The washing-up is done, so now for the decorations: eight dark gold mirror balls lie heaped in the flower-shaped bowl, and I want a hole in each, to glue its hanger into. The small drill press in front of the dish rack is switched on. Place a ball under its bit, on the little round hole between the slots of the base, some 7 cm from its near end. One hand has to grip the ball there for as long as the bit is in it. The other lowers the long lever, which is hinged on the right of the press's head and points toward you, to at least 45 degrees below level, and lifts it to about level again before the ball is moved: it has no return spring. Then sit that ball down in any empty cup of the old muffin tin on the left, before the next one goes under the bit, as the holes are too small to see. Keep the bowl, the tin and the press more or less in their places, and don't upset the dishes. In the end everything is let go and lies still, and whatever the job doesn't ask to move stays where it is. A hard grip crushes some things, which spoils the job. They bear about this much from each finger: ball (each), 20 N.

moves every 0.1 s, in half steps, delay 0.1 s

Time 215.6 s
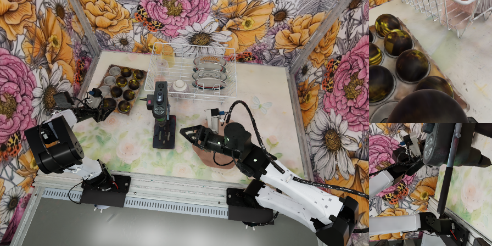C563 R501663318413526543536592516069 L417699377561546564569508428057

L455558538469494521500
L461566540468496520500
L481570534469500515500
L499570528471504512500
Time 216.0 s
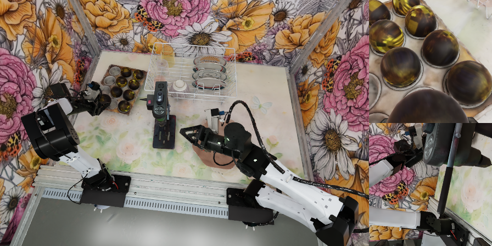C563 R501663318413526543536592516069 L408705385554559560571507430057

L513560516477506509500
L513548509479506506500
L510540503485504503500
L510536503486504501500
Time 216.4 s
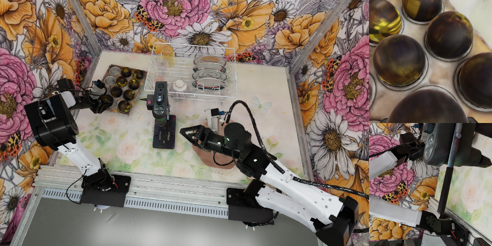C563 R501663318413526543535592516069 L409712389552567553568504427057

L511530499489504501500
L511524496490504499500
L510518495493502499511
L508516494493502499511
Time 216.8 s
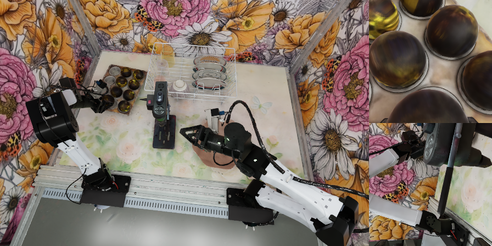C563 R501663318413526543535592516069 L409714390552569550567502426058

L508516494493502499507
L508516494493502499500
L507514495
L505510497
